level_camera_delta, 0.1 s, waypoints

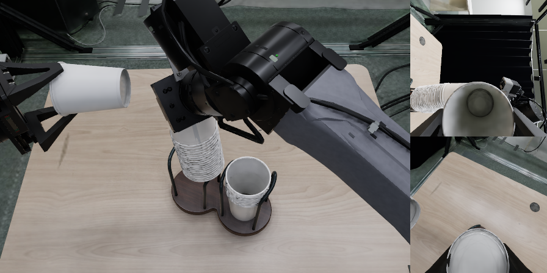R -41 424 360, -31 74 59, 87 -3 49, 51. L -211 403 354, 83 1 56, 0 -100 1, 75. Camera 718, -2 83 56, 100 3 0

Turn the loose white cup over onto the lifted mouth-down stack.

R500486498502500504496 L500500500500500500498
